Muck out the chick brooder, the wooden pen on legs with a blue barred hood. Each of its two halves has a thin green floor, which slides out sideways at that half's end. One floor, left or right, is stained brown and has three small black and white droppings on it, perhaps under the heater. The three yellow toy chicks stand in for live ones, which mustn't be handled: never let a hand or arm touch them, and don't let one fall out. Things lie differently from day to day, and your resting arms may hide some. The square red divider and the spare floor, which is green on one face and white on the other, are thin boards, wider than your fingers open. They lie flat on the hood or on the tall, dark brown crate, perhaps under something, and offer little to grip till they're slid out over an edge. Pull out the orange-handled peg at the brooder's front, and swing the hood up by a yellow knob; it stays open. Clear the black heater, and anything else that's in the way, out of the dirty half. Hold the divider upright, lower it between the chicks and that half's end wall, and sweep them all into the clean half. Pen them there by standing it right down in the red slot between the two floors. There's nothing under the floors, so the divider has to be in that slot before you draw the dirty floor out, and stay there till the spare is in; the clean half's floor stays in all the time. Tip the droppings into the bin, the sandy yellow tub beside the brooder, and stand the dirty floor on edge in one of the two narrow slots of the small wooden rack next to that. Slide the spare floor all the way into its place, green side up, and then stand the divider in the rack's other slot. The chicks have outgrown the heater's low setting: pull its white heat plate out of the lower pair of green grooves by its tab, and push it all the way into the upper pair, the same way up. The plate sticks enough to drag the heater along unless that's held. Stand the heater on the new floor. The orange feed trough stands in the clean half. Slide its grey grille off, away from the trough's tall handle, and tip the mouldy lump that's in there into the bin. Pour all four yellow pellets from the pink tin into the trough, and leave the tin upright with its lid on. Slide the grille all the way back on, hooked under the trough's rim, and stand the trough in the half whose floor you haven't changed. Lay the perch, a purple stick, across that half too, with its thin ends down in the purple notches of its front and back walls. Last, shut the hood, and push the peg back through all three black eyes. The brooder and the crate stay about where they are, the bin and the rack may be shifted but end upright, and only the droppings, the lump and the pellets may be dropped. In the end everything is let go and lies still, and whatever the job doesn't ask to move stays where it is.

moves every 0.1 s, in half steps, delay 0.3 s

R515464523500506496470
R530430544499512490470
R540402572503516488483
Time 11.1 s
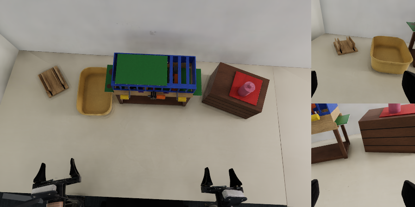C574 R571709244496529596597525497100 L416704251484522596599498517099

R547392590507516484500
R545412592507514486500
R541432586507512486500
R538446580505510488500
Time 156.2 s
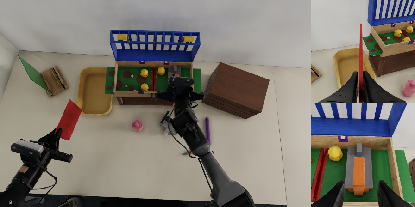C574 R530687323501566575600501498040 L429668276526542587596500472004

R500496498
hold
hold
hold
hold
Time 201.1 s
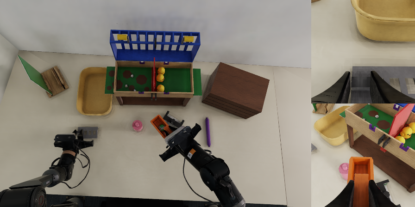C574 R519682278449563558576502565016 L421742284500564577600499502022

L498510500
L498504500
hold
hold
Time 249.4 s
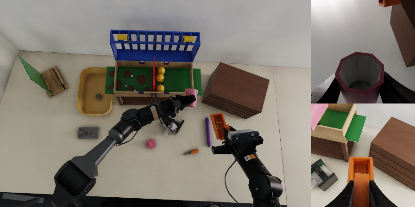C574 R571678279484565574598500521016 L541676307593499538494598518043

L458512494463476474490
L458510492464476472490
L456510494464476472490
L458508494464476472490
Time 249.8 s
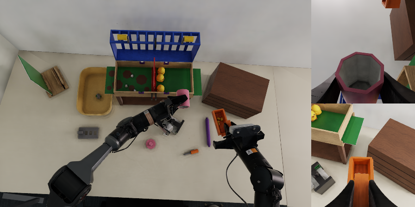C574 R572678282484566574598501521016 L534679307587498550504600499043

L460506494462478472490
L462508494462478472490
L462514494462478470490
L462524494460478470490
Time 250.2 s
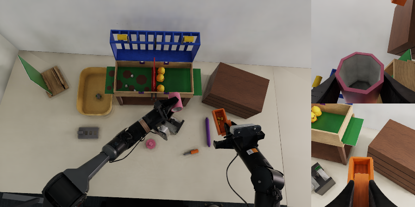C574 R572678282484565574598501521016 L526682305577498563521595478043

L460530494460478470490
L460538492460478470490
L457542490460478472490
L455552490460476472490
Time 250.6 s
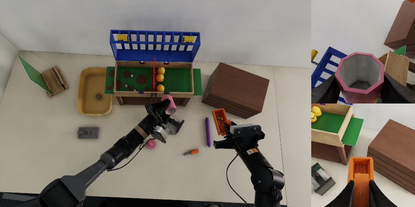C574 R572678282484565574598501521016 L521685303569501572536587465043

L453558491462474472490
L453566491464474472490
L453570489464474472490
L468552494475482479490
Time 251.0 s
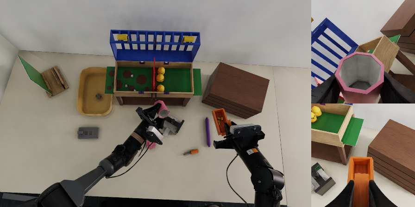C574 R572678282484565574598501521016 L514693301559508580552572454043

L470558494473482479490
L470570494471482478490
L478558493477486483490
L474566493473484481490
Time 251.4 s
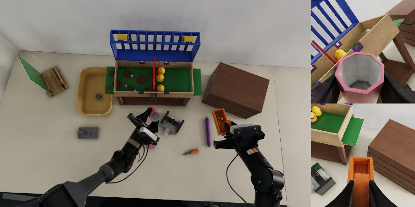C574 R572678282484565574598501521016 L506702299550515585567556451043

L471572492471482480490
L478558493475486483490
L475564491473486481490
L471572492471484480490
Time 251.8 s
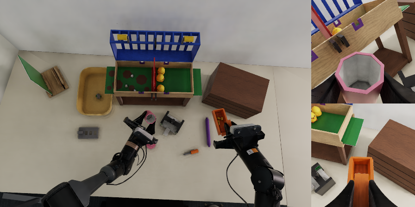C574 R572678282484565574598501521016 L502711298543522587576542451043

L477560491475486483490
L475562491475486485490
L476558493475486485490
L475560491475486483490
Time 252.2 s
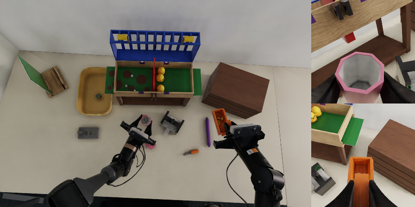C574 R572678282484565574598501521016 L497720296538531587584527453043

L482548495481490489490
L484544495483492491490
L484542495484492493490
L484542497484492493490
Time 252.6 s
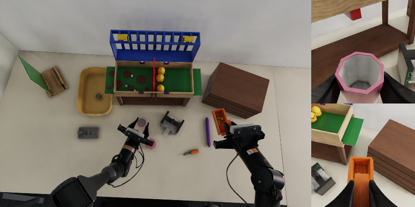C574 R572678282484565574598501521016 L494727294535537586589515458043

L484538497486492495490
L486536497486494495490
L486534497486494497490
L486536497486494497490
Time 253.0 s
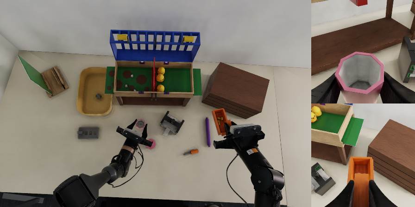C574 R572678282484565574598501521016 L492732293533541585592507461043

L486536497488494497490
L488530497490496497490
L490524497492498498490
L494518498494498500490
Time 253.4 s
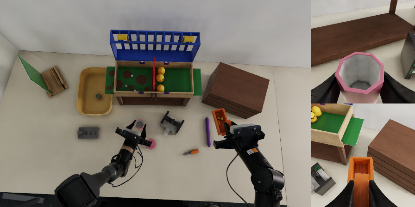C574 R572678282484565574598501521016 L491734293532543584593503463043

L496516498
L496514498
L496514500
L498512498
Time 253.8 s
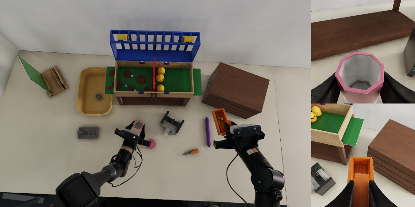C574 R572678282484565574598501521016 L490736293531545584594501465043

L498510500
L500504500
hold
hold
L502510502
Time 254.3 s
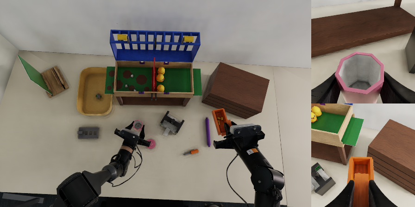C574 R572678282484565574598501521016 L489737292530547583594501465043

L502518502
L502520502
L504514504
L504506506
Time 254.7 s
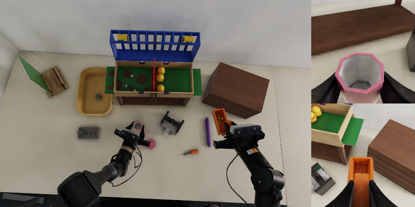C574 R572678282484565574598501521016 L489739292530548583594501466043

L504506506
L504504506
L504506506
L504502506
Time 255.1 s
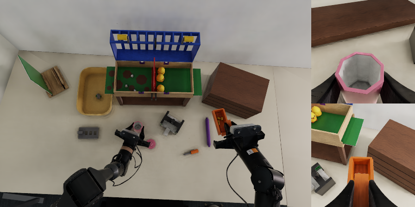C574 R572678282484565574598501521016 L489743292529549582594501466043

L504500504
L504500502
L504500502
L504500502
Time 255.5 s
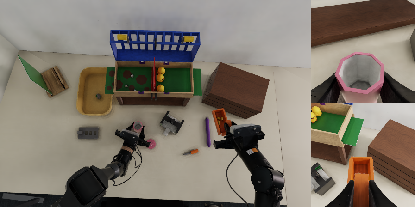C574 R572678282484565574598501521016 L489744292530547583594501466043

L504500502
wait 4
L500500500500502500527
L500500500500502500527
L500500500500502500523
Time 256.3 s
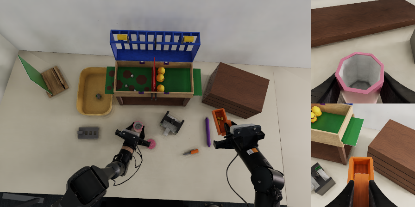C574 R572678282484565574598501521016 L489744293530547583594501466043

hold
hold
hold
hold
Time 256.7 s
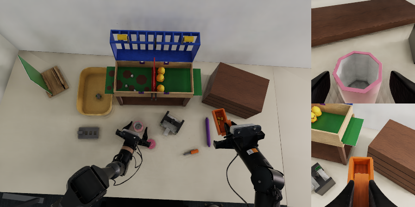C574 R572678282484565574598501521016 L490744293531547583593502465069

L491482478
L484466457
L477454441
L478448435
L484466455
L489484477
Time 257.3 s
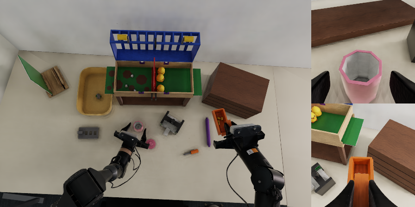C574 R572678282484565574598501521016 L488741289531547583593501464069

L504500462496504504470
L515504437496510506470
L516506433496512506483
L526510434498508504500
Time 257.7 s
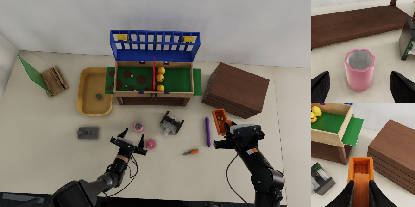C574 R572678282484565574598501521016 L486735283532546583593500465063

L533512442
L535510448
L522508471
L523506479502498498500
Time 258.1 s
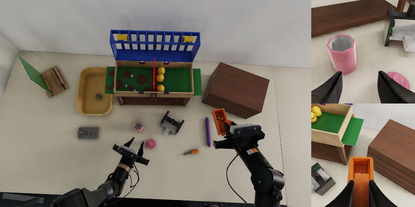C574 R572678282484565574598501521016 L490736272536548580591501459040

L523506483504496498500
L525508483504496498500
L521506485504494498500
L517504489502494498500
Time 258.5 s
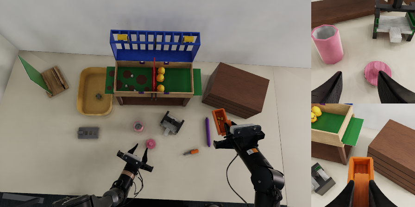C574 R572678282484565574598501521016 L495738266536548580591501458040

L514504491
L514504491
L513504489502496498500
L513504489
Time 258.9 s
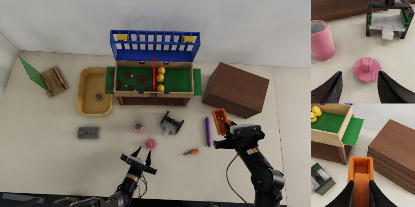C574 R572678282484565574598501521016 L498740264535548581592501460040

L510500493
L506498498
L502498500
hold
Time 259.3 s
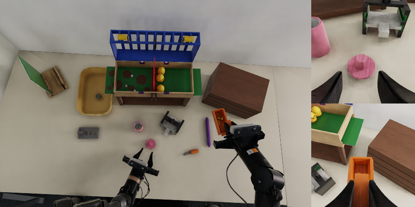C574 R572678282484565574598501521016 L500741262534547581592500461040

hold
hold
hold
hold
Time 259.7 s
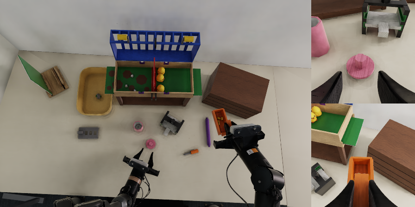C574 R572678282484565574598501521016 L500741262534547581592500461040

hold
hold
L509504518
L514508531502500500500
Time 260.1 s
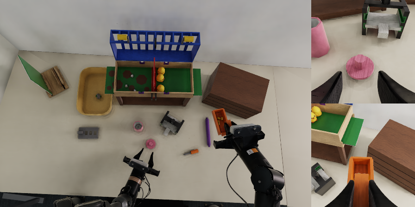C574 R572678282484565574598501521016 L500741262534547582592500462040

L516510539
L512508531
L511508523
L511510519
L509512518
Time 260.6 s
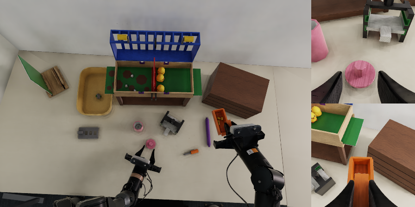C574 R572678282484565574598501521016 L502742266533546583593500463040

L509512518
L509512516
L509512516
L507512514
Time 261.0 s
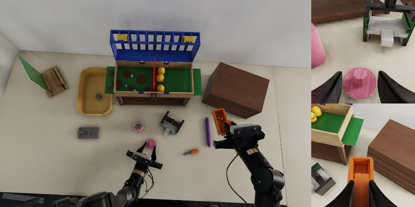C574 R572678282484565574598501521016 L503743270533545583593500463040

L505510510
L504508504
L504506500
L502506500
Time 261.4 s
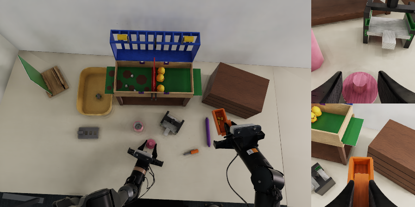C574 R572678282484565574598501521016 L504744272533545583593500463040

L502506500
L502506500
L502504500
hold
hold
